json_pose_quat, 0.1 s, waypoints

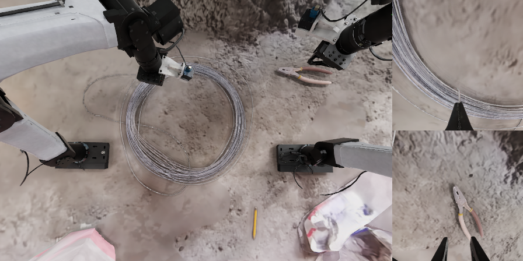R 283 -350 152, 19 4 -98, 84 -52 14, 29. L 252 107 80, -1 1 -100, -98 21 1, 1. Camera 40 -25 559, 8 2 -100, 1 -100 -2
{"right": {"position": [0.283, -0.350, 0.152], "rotation": [0.030, 0.868, 0.487, 0.091], "gripper": 0.029}, "left": {"position": [0.252, 0.107, 0.080], "rotation": [0.000, 0.629, -0.778, -0.007], "gripper": 0.001}}

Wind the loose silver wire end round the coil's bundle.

{"right": {"position": [0.284, -0.350, 0.152], "rotation": [0.033, 0.870, 0.485, 0.089], "gripper": 0.030}, "left": {"position": [0.232, 0.090, 0.068], "rotation": [-0.003, 0.596, -0.803, -0.008], "gripper": 0.000}}
